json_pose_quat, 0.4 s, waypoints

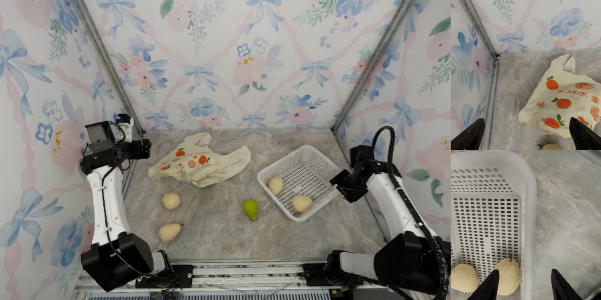R 261 -368 153, 26 -10 -96, -82 -55 -16, 54. L 378 408 309, 80 -1 -60, -3 -100 -2, 91. Camera -114 80 865, 64 0 -77, -1 -100 -1
{"right": {"position": [0.261, -0.368, 0.153], "rotation": [0.018, -0.870, 0.473, -0.138], "gripper": 0.054}, "left": {"position": [0.378, 0.408, 0.309], "rotation": [0.003, -0.893, 0.021, -0.449], "gripper": 0.091}}

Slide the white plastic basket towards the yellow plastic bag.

{"right": {"position": [0.256, -0.366, 0.146], "rotation": [0.024, -0.865, 0.483, -0.134], "gripper": 0.053}}
